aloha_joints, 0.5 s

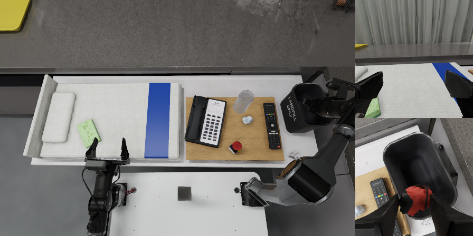R joints -44 88 -83 14 67 -25, 296 -510 217, 39 -11 -91, -34 -94 -3, 47. L joints -3 -2 4 -2 1 3, 190 280 192, 100 -4 3, -3 -100 -4, 99. Camera 13 -9 933, 34 3 -94, -1 -100 -4
[-0.050, -0.026, 0.069, -0.042, 0.024, 0.045, 1.00, -0.765, 1.538, -1.445, 0.238, 1.165, -0.445, 0.47]

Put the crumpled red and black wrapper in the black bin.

[-0.050, -0.026, 0.069, -0.042, 0.024, 0.045, 1.00, -0.782, 1.730, -1.518, 0.360, 1.069, -0.848, 0.08]
